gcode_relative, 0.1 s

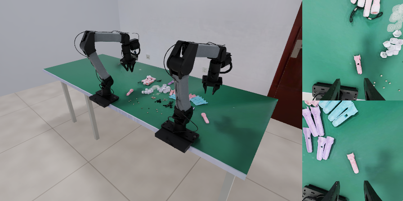R 245 -340 159, 15 9 -98, 43 -90 -2, 39. L 204 271 162, 14 3 -99, 20 -98 0, 39. Camera -632 -665 618, 65 57 -50, 65 -76 -1

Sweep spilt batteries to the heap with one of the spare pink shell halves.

T1 G91 G1 X-1.8 Y0.3 Z-9.5 A-0.5 B1.0 C1.5 S37.8
T2 G91 G1 X-4.3 Y-3.7 Z-10.5 A-0.1 B1.1 C0.7 S38.0
